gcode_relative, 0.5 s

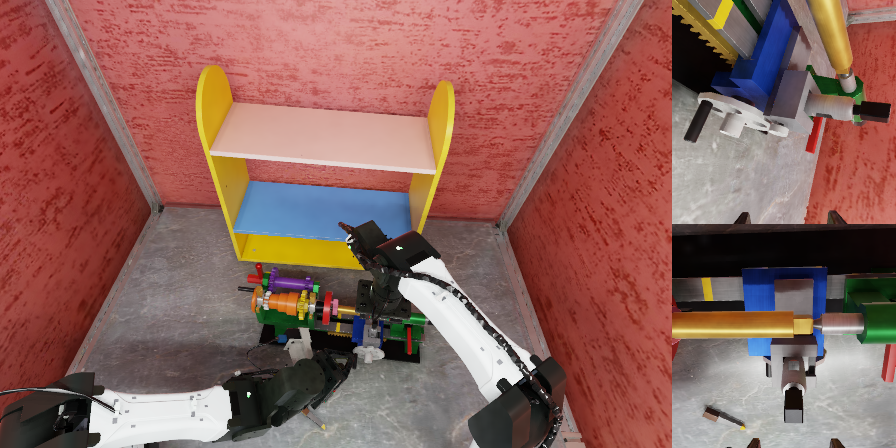R 282 -125 212, 10 2 -99, -8 -100 -3, 33. L 203 -63 152, 60 -64 -48, 27 -41 87, 36. Camera -60 -33 882, 66 0 -75, 4 -100 3

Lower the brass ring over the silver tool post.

T1 G91 G1 X49.6 Y-42.0 Z-8.9 A0.1 B-3.2 C-10.1 S49.7
T2 G91 G1 X0.0 Y0.0 Z0.0 A0.0 B0.0 C0.0 S36.2
